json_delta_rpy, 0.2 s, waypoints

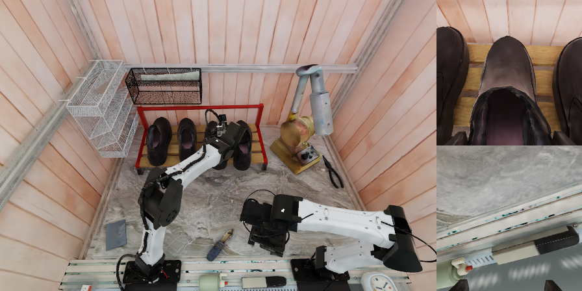R 48 -80 131, -16 8 -98, -38 -93 -1, 60. L 475 56 201, 82 13 -56, 12 -99 -5, 68. Camera -120 78 871, 64 -2 -77, -1 -100 1

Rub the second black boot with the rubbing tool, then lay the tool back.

{"right": {"position": {"x": 0.0, "y": -0.2, "z": 0.1}}, "left": {"position": {"x": 12.8, "y": -3.6, "z": -0.1}, "rotation": {"roll": -3.1, "pitch": -2.2, "yaw": 0.1}, "grip": 0.30}}
